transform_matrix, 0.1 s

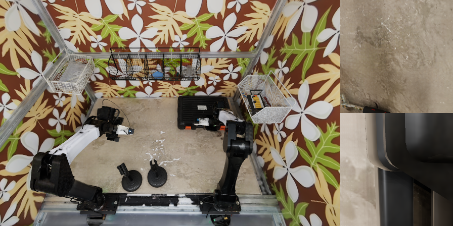R 447 -294 31, 25 30 -92, 97 -7 24, 17. L 366 246 130, 46 -8 -89, -87 15 -46, 89. Camera -101 -70 889, 62 2 -79, 1 -100 -2
right matrix: -0.010 0.969 0.247 0.447 0.952 -0.066 0.298 -0.294 0.305 0.239 -0.922 0.031; gripper: 0.017
left matrix: -0.170 -0.872 0.458 0.366 -0.985 0.152 -0.077 0.246 -0.002 -0.465 -0.885 0.130; gripper: 0.089

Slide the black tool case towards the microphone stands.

right matrix: -0.074 0.962 0.264 0.448 0.928 -0.030 0.370 -0.270 0.364 0.273 -0.890 0.048; gripper: 0.000
left matrix: -0.169 -0.873 0.458 0.366 -0.986 0.151 -0.077 0.246 -0.002 -0.464 -0.886 0.130; gripper: 0.090
